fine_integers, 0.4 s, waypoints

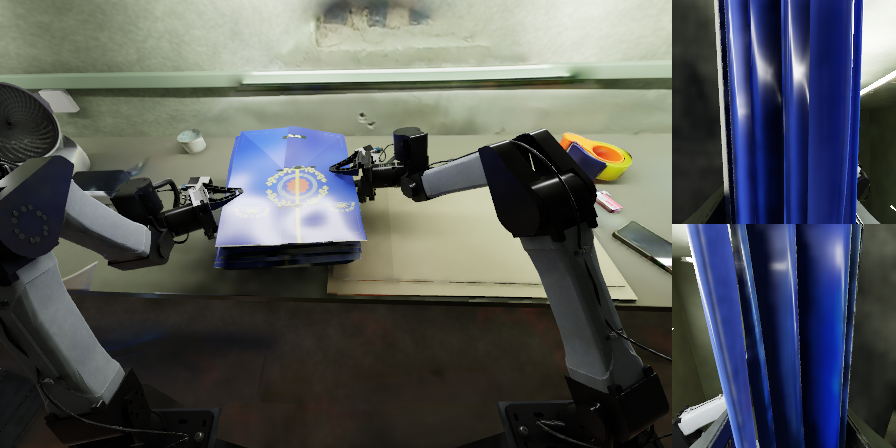R 495 24 98, 12 98 -15, -1 -15 -99, 61. L 408 235 117, 47 -88 -8, 1 -9 100, 60. Camera -50 10 554, 66 3 -75, -1 -100 -5
49513,2359,9829,-17213,1013,-978,6136,40768,23543,11712,16253,3732,3987,6037

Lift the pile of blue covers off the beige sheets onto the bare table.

50654,7843,10794,-17197,661,-1569,5697,40457,28502,12670,16197,3183,4262,5750
